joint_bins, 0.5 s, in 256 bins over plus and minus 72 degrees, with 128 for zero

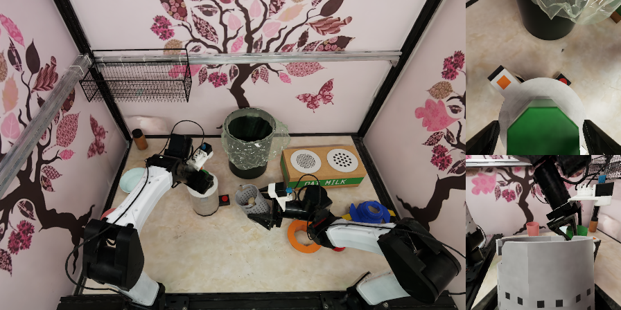R joints 32 85 29 54 -47 0, 247 0 222, 18 98 -2, 98 -18 -1, 76. L joints -14 91 77 -46 13 20, 373 172 186, 42 -32 -85, -60 -80 0, 88. Camera -132 62 905, 65 0 -76, -2 -100 -1

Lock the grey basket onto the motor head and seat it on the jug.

128 128 128 128 128 128 97 128 128 128 128 128 128 247
